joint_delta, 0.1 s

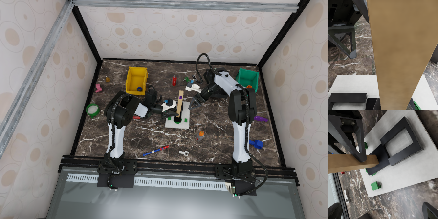R joints 17 133 107 -79 -43 -43, 350 -87 80, -37 61 -71, 65 -37 -66, 94. L joints -25 120 48 36 63 33, 310 2 58, -3 -96 -26, -100 3 0, 20. Camera -156 48 978, 46 3 -89, 5 -100 0

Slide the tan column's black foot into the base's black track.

L501509501513498498480
